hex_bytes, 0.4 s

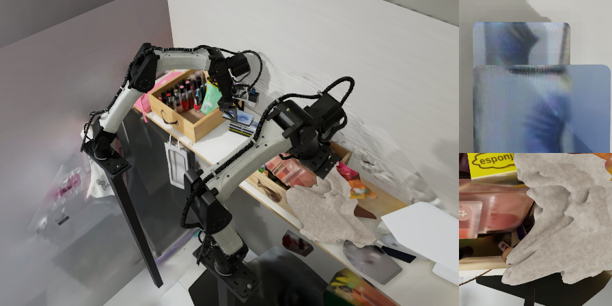R 213 708 570, 33 88 33, 71 0 -71, 94. L 36 927 971, 35 92 -19, -44 -2 -90, 58. Camera 1014, 0 77 64, 100 0 0

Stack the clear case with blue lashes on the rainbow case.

8008008008008008000008BE7908D580B80C80284F
